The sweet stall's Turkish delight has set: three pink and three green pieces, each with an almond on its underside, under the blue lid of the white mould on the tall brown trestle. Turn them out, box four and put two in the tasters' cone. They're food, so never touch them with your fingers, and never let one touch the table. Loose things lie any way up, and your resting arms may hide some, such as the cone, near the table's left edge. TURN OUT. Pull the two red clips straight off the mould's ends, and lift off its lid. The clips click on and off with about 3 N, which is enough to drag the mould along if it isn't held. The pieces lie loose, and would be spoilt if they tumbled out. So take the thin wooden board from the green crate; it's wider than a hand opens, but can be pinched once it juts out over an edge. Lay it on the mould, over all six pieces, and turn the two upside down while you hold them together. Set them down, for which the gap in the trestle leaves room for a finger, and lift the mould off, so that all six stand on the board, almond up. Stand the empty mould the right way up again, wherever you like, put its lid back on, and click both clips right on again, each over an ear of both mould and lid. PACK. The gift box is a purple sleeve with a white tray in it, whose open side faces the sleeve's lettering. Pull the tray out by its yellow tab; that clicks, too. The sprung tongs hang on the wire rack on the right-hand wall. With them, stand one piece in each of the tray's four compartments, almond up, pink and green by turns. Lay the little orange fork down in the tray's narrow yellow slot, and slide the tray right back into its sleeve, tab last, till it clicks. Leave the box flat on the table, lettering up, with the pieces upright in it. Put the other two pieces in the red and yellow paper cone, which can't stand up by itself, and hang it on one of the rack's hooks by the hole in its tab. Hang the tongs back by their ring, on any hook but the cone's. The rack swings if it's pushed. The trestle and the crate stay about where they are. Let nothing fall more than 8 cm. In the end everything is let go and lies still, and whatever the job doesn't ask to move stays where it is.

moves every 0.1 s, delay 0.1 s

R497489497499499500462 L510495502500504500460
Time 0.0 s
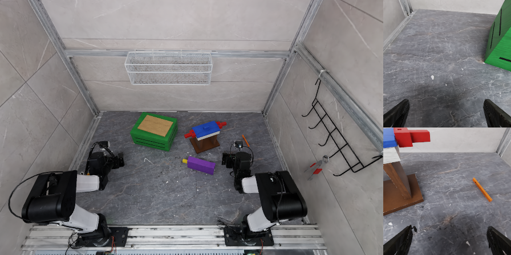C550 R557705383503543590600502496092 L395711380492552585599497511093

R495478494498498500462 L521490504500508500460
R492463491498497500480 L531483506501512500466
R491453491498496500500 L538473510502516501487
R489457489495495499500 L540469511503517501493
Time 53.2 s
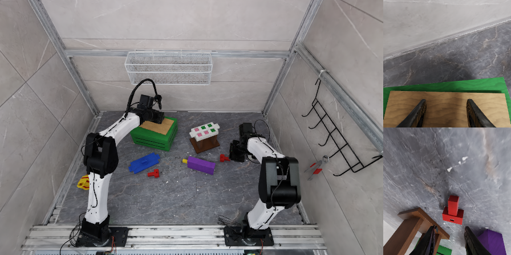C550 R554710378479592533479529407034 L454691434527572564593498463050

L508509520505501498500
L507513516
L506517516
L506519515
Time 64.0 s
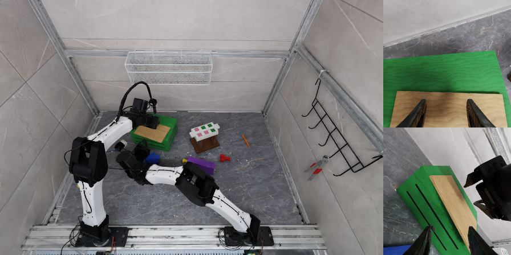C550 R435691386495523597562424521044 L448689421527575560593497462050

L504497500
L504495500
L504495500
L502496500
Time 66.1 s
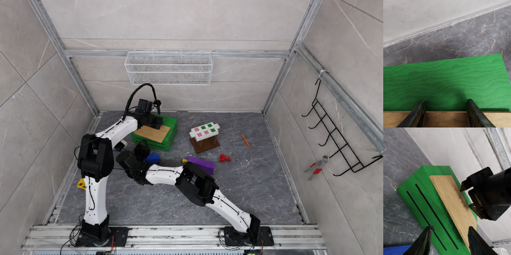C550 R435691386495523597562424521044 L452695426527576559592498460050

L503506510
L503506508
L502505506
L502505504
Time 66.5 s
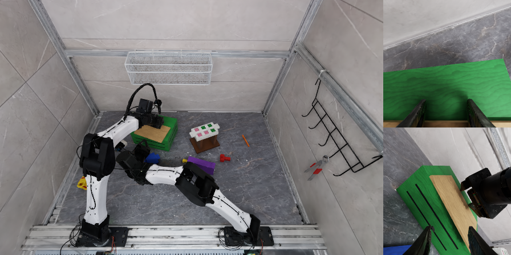C550 R435691386496523597562424521044 L453695428528575560592498460050

L501505503
L501505503
L501505502
L501505502
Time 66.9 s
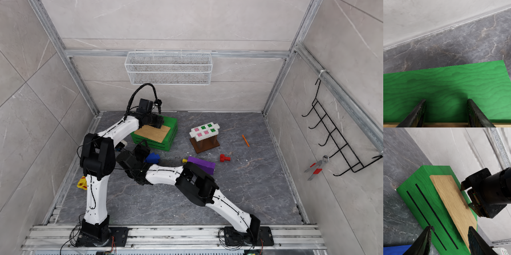C550 R435691386496523597561424521044 L453695428528575560592498460050

L500505501
L500505500
L499505499
L499505498
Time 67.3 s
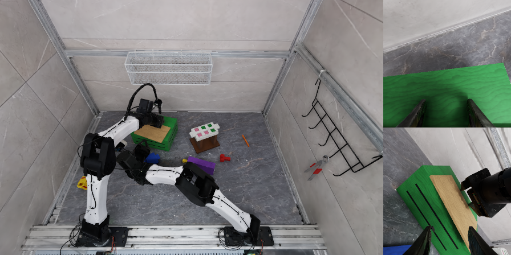C550 R435691386496523597561424521044 L453695429528574561592498460050

L499505498
L499505498
L499505498
L495506493
L491507487498499501500
L489508481
L488509475496499501500
L487510469494500502500
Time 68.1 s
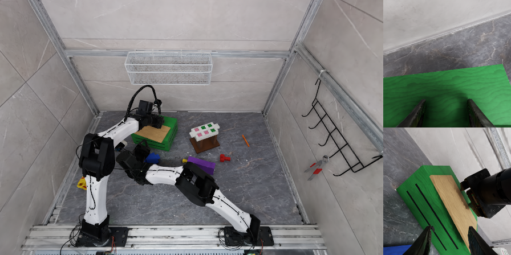C550 R435691386496523597561424521044 L453695429529571564592498460050

L486511466492500503500
L487510471492500503500
L488511476492500503500
L490511480492500503500
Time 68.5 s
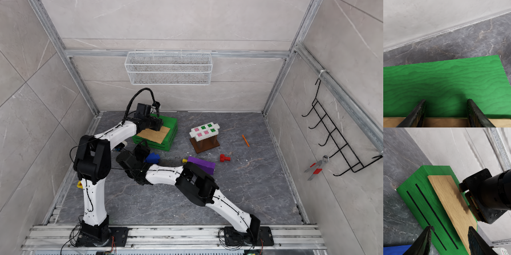C550 R435691386496523597561424521044 L452695425530570565592498460050

L490511480492500503500
L490499480491500503500
L490487480491500503500
L489482485492499503500
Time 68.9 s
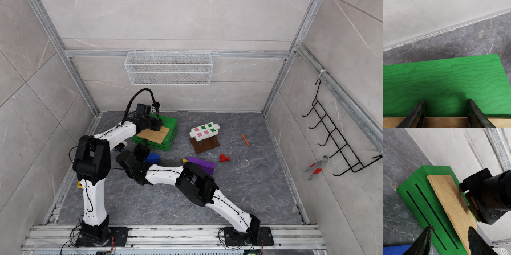C550 R435691386496523597561424521044 L452695424530571564592498460050

L489477492495498502500
L490477496498498501500
L493478499
L495478502
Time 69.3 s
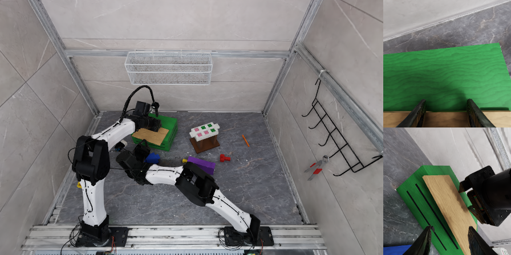C550 R435691386496523597561424521044 L450695421527577558592497461050

L496478502503499499500
L496478503504499499500
L496478503504499499500
L497478504504499499500
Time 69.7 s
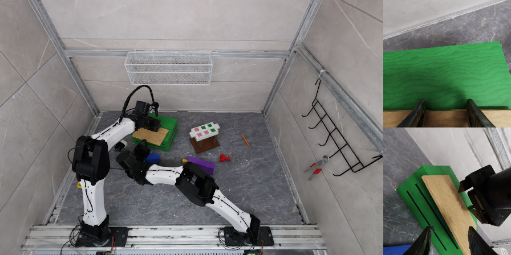C550 R435691386496523597561424521044 L450695420527578557592497461050

L498479504505499499500
L500480504505500498500
L502483504505500499500
L502489504504500499500
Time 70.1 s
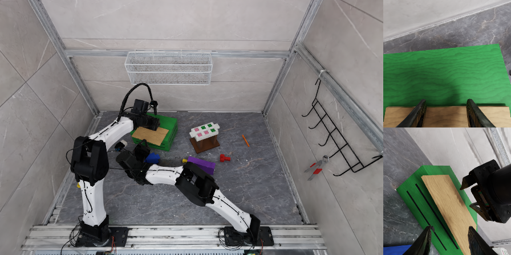C550 R435691386496523597561424521044 L448691420527577558592497462050

L502495504
L502500503
L502500502
L501501502
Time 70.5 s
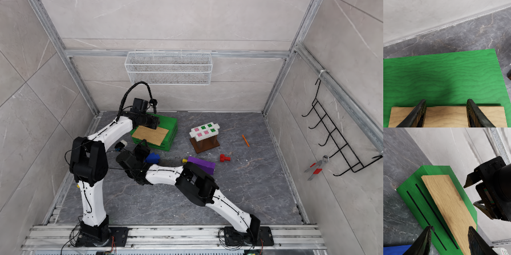C550 R435691386496523597561424521044 L449689421527575560592497461050

L501502501
L501503500
L501503499
L500504499
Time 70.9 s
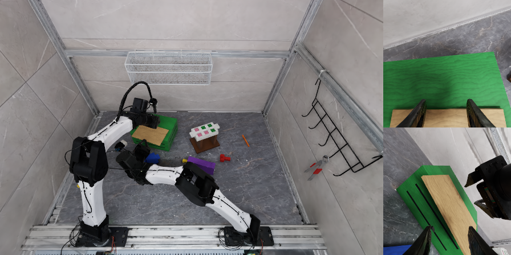C550 R435691386496523597561424521044 L449688422527574561592497462050

L499504499
L499504499
L499504498
L502511498
L504516498
L505519498
L506517499
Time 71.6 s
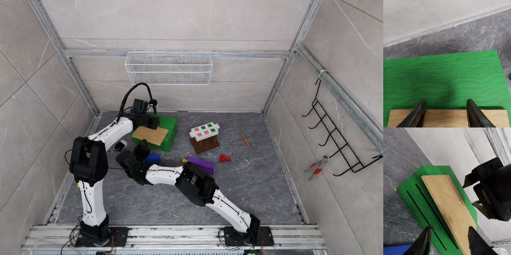C550 R435691386496523597561424521044 L449691421527575561593498462050

L506513500
L506512502
L505513504
L505516505
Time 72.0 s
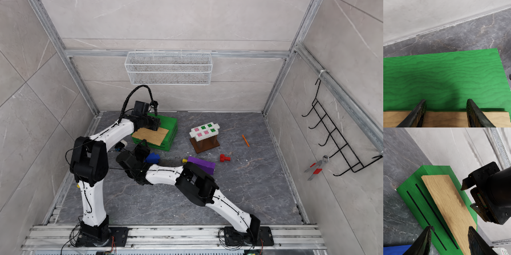C550 R435691386496523597561424521044 L449692421527574562593498462050

L505519506
L506521507
L505520506497500501500
L505515505
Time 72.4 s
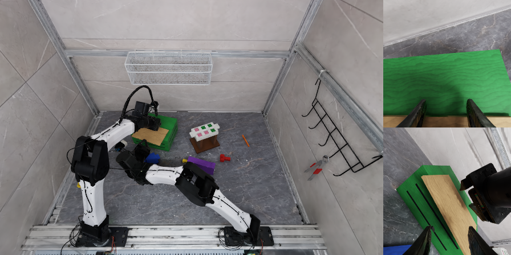C550 R435691386496523597561424521044 L450694422527574562593498462050

L505509504
L505506504
L505507504
L504507503
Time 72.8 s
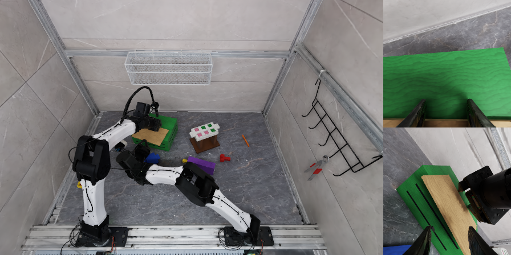C550 R435691386496523597561424521044 L450695423527574561593498463050

L502507502
L500506500
L500506499
L499506498
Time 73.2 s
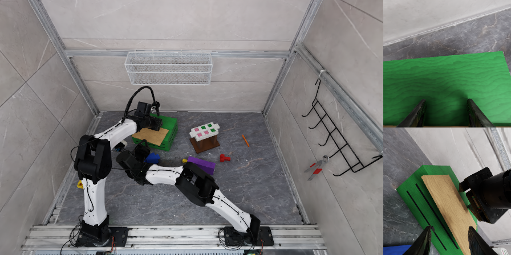C550 R435691386496523597561424521044 L451695424527574562593498462050

L499506498
L499506498
L499506498
L499506498
L499506498
L499506498
L499506498
R500501502503499493500 L499495497
R500503504506498485500 L499484497
R500504506509498479500 L498469496
R500505508510498477500 L498455495
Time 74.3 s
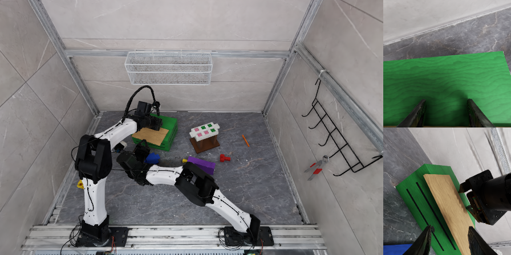C550 R434692386495522598554419521044 L451695424526575560593498462050

R501502507508499483500 L498456496
R502498508509499484500 L497449495
R501494508509499484500 L496446492
R501494507509500486500 L497443493503500498500
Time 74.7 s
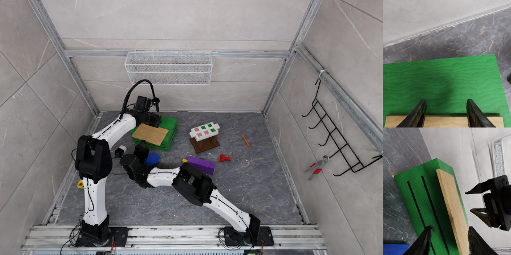C550 R434695388496516599536408517044 L451689423525578558593498463050

R501498507508500486500 L497437494505500498500
R501499507507500487500 L497442491504500498500
R501498507507500489500 L496446490503500498500
R501497507506500491500 L496450491503500498500
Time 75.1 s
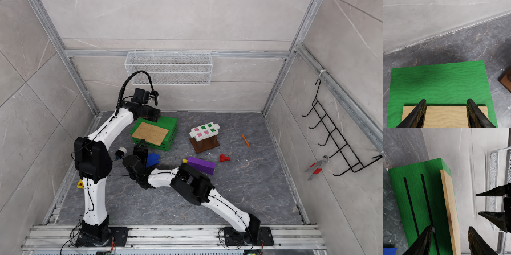C550 R433696389496510599521403511044 L451677423525577558593498463050

R501496510506499491500 L497462492503500498500
R500496512506499492500 L497473493
R499496513505499493500 L498482494
R497495513505499495500 L498482495
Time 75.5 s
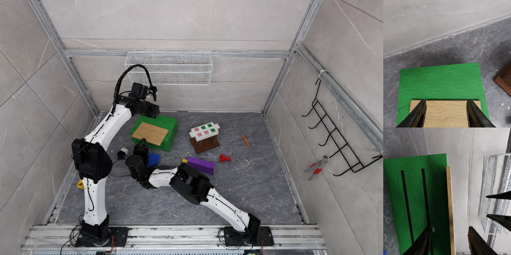C550 R435697391498507600510401507044 L450671422525577558593498463050

R495492512504498498500 L499480497504500498500
R493487511505497500500 L499479498504500498500
R493486512505497500500 L499480498504500498500
R493487511504498501500 L499480498504500498500
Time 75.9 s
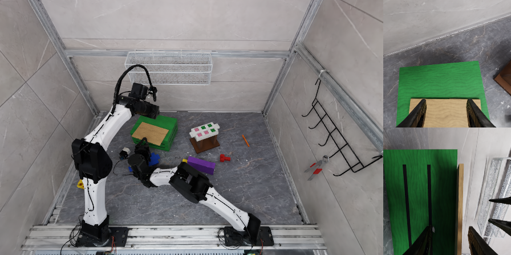C550 R435699395498506600503400506044 L450671421525578558593497463050

R494489508503498501500 L499480498504500499500
R494490505503498502500 L499481499504500499500
R494490503503498502500 L499484499503500499500
R494490502503498503500 L499492500
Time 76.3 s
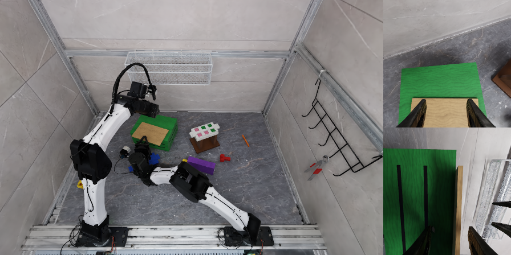C550 R435698396498504600501400504044 L450667421526576560593497463050

R495490502503498504500
R496491502502498504500 L499506500
R497494501501499503500 L499506500
R499496501 L500506500
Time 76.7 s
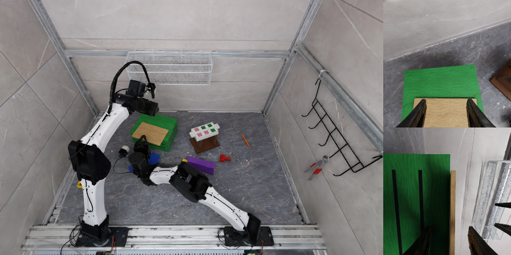C550 R434696397496503600503400503044 L450665421527575561593497463050

R500499501 L500506500
L500505500
L500505500
L500505500
L500505500
L500505500
R500501500500500500460 L500505500
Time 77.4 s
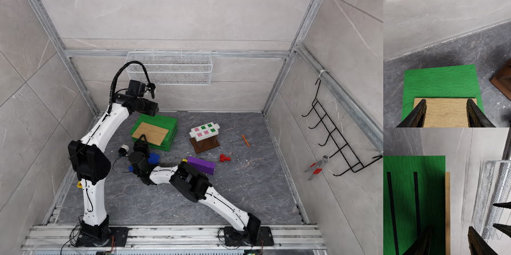C550 R434695397496502600504400502044 L450665421527575561593497463050

R500501500500500500460 L500505500
R500501500500500499478 L500504501
L501503501
L501502501
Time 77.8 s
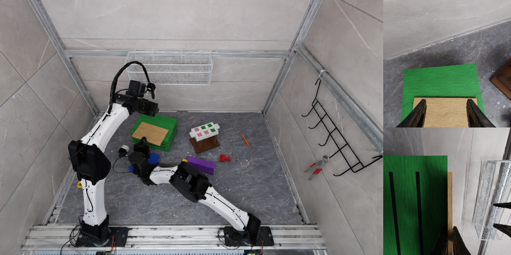C550 R434696397496502600504400502005 L450665421527575560593497463050

L500502501
L500502501
L501502501
R500489500 L500502501
R500479499 L500502501
R500470499 L500502501
R501461499 L501502501
R501451499 L500502501
R501443499
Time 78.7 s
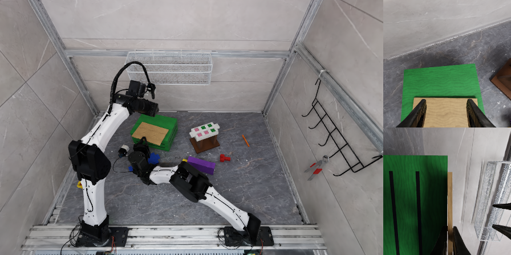C550 R434695397496504600502400504005 L450666421527575560593497463050

R501446499502500503496
R501453499502500504496
R501463499502500503496
R501470499
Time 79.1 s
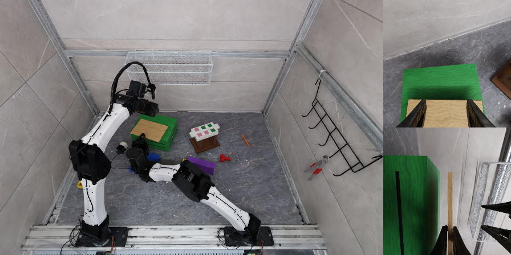C550 R433689397496504600501400504005 L450666421527576560593497463050

R501470499502500503496
R501469499502500503496
R501470499502500504496
R501474499502500504496
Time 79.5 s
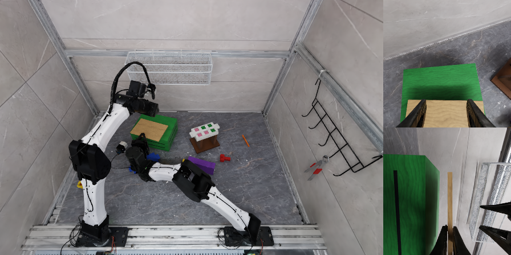C550 R433687397496504600501400504005 L450666421527576560593497463050

R501485499
hold
R500509500
R499511500
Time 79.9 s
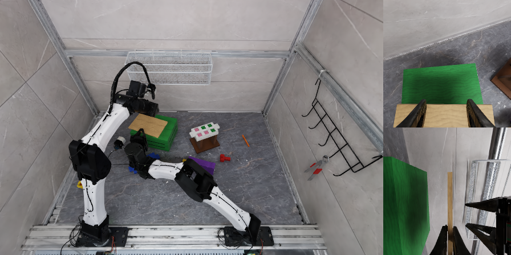C550 R434679397496502600505400502005 L450666421527576560593497463050

R499510500
R499510500
R500510500
R500510500
R500509500
R499509500
R499509500
R506505492499499498496
R512501485499498498496
R523492479500497498496
R530464477502496504496
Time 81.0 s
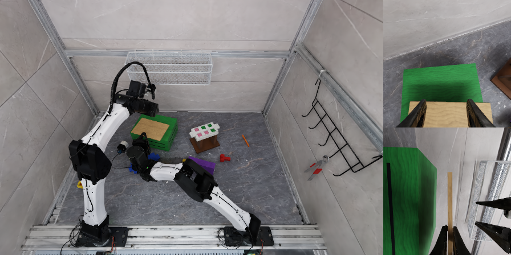C550 R437688395496506600497400506005 L450666421526576560593497463050

R530440476505495510496
R533435481507493513496
R536446487506492512496
R539465491505491509496
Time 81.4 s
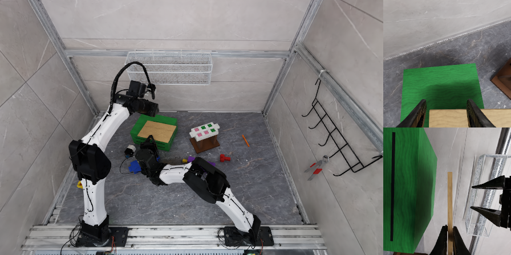C550 R447681388491507599496400507005 L450666421526576560593497463050

R541476496504490506496
R543478498504489506496
R541475497504487507496
R539471496505486509496
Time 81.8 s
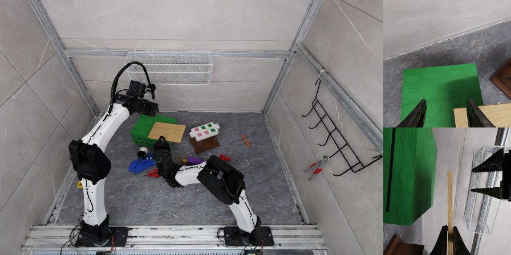C550 R462681386483509598495400508005 L450666421526576560593497463050

R537469495506485509496
R536471494506485509496
R536474493506485508496
R536475493506484507496
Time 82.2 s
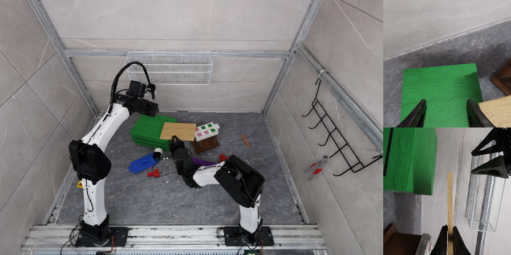C550 R477680385472509596496400508005 L450666421526576560593497463050

R535475492506484507496
R535475492506484507496
R534475491506483507496
R533476490506483506496
